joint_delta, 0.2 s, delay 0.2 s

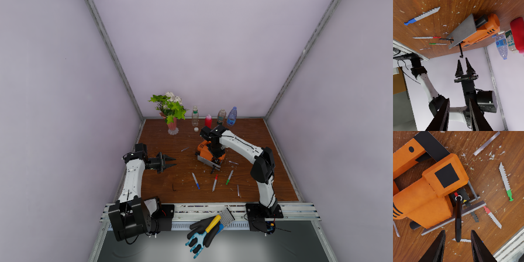R joints 46 119 111 -83 6 104, 294 -42 143, 6 -9 -99, -86 -51 0, 34. L joints 15 66 50 -68 63 -81, 214 208 210, 27 -85 -45, 96 18 23, 26. Camera -116 87 895, 63 -1 -78, -1 -100 1

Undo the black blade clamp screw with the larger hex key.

R495495434561500492500 L500500500500500500501
